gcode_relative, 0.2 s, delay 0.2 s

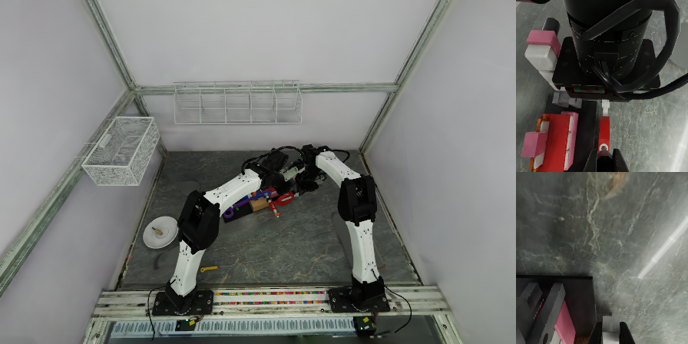R 430 -156 60, -7 21 -98, -92 -40 -2, 12. L 397 -87 165, 33 -58 -75, -89 -45 -4, 12. Camera -114 58 871, 64 -2 -77, -2 -100 1

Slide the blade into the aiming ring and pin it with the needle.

T1 G91 G1 X-2.3 Y6.0 Z0.3 A-0.1 B0.1 C-0.1 S0.0
T2 G91 G1 X0.4 Y0.0 Z0.2 A0.0 B0.0 C0.0 S0.0
